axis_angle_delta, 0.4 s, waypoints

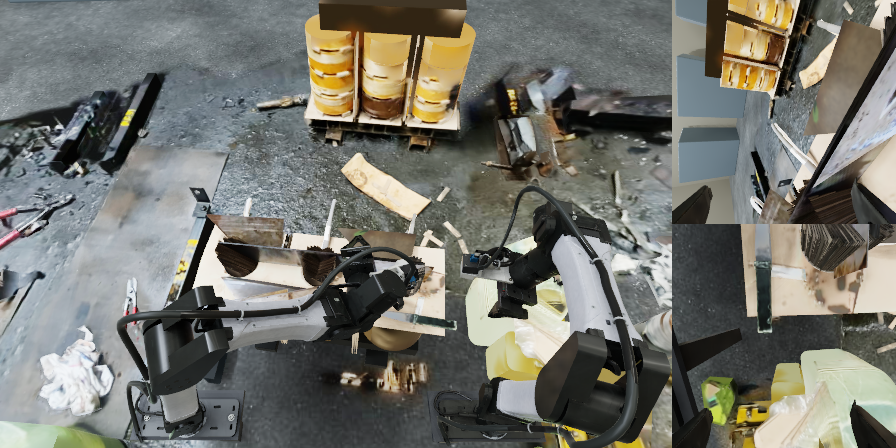R 220 -323 146, 4 30 -95, 98 -17 -1, 91. L 306 -58 148, 91 -10 -41, -42 -22 -88, 91. Camera -100 -19 889, 56 3 -83, 1 -100 -3

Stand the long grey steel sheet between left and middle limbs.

right position: -0.5 7.0 -0.9; rotation: 0.14 0.02 -0.99 2.9; gripper: 9.2
left position: -0.1 6.5 3.5; rotation: -0.76 -0.07 0.64 16.5; gripper: 9.2
